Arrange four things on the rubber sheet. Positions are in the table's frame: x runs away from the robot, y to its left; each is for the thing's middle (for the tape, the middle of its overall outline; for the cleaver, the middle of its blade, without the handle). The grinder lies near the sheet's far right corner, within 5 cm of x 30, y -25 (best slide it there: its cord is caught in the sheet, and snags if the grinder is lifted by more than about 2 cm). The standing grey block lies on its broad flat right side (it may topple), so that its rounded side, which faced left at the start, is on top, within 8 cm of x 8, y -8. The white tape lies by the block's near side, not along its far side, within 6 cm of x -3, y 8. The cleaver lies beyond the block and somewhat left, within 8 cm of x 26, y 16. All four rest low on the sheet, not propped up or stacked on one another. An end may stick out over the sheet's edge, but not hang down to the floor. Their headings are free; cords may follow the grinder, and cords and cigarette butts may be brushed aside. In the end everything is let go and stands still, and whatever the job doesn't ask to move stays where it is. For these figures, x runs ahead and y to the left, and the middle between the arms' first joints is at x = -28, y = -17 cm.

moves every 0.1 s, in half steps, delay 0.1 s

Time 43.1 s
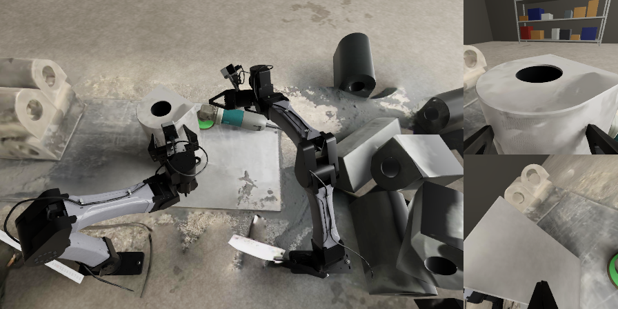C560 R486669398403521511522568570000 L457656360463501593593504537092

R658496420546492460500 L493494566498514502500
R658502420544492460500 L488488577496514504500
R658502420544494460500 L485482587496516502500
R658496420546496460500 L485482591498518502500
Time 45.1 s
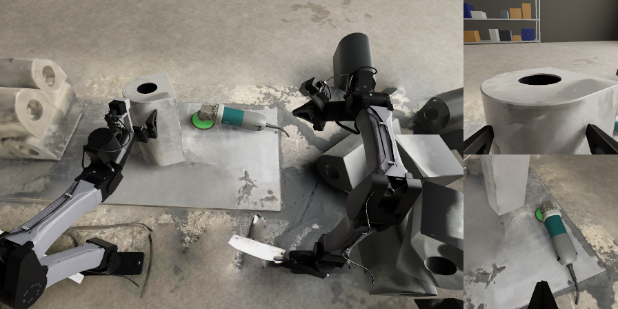C560 R552660380420547537541499591000 L433649375521502598598501479092

R500506502 L560518467500590502500
R500504502 L562514469502590500500
L566508471504590500500
L568496472506590500500
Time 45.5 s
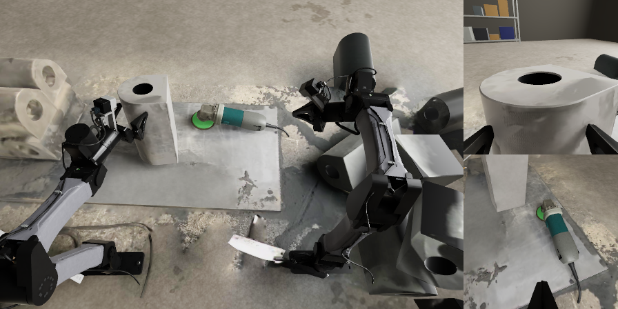C560 R552661380420548536541500591000 L426650376540503592592500460092

L569494474506590500500
L572496472506590502500
L574502470506592502500
L576502468506592502500
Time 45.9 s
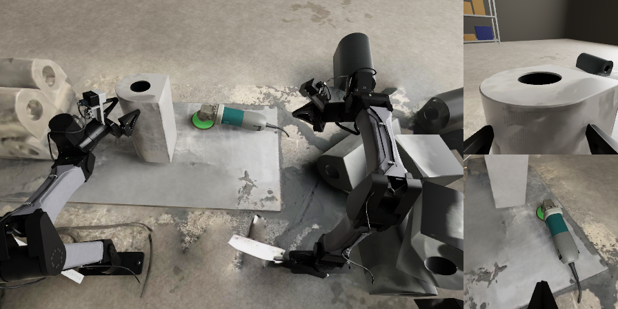C560 R552661380420548536541500591000 L421650381556503582583498444092

L576500470506590502500
L578500470506590502500
L582500468508584502500
L584498466508578504500
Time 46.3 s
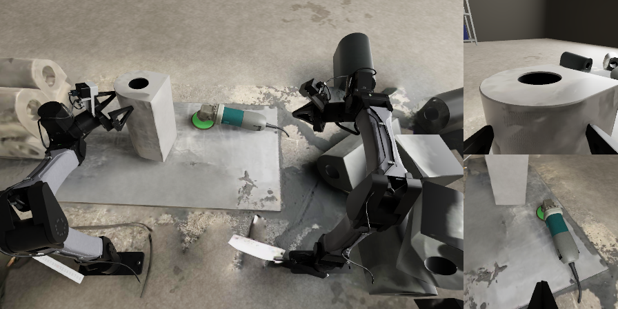C560 R552661380420548536541500591000 L416651386571502571571497429092

L585498454510572505500
L585498444514568507500
L576506428514564507500
L569512416514562507500
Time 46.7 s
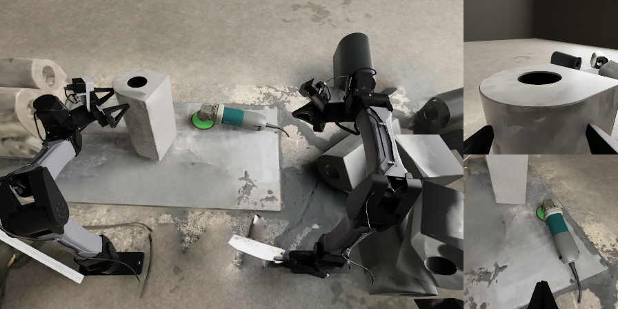C560 R552661380420548536541500591000 L413651389577502564564496423092

L567518413514558507500
L565522413512556507500
L556522429510544505500
L549518447506534502500
